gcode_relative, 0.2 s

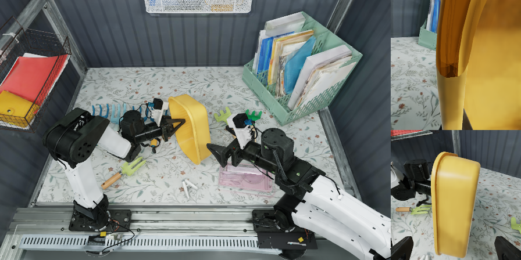R 188 -93 227, 60 76 -25, 76 -64 -13, 89. L 327 40 121, 44 -89 -10, -83 -44 34, 3. Camera -196 -37 840, 56 3 -83, 1 -100 -3

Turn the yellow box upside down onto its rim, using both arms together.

T1 G91 G1 X0.0 Y0.0 Z0.0 A0.0 B0.0 C0.0 S90.4
T2 G91 G1 X0.3 Y0.1 Z0.1 A-0.1 B-0.1 C0.0 S0.0
